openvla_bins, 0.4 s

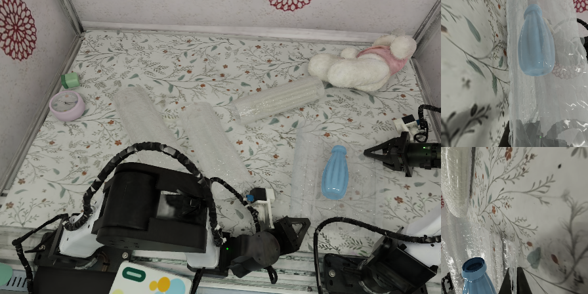R 382 17 766, -72 -1 69, 55 61 58, 4. L 186 171 667, 84 -28 48, 34 -42 -84, 3. Camera 692, 0 -52 -85

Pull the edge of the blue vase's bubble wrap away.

127 129 128 126 127 128 117 128 128 128 129 129 129 97
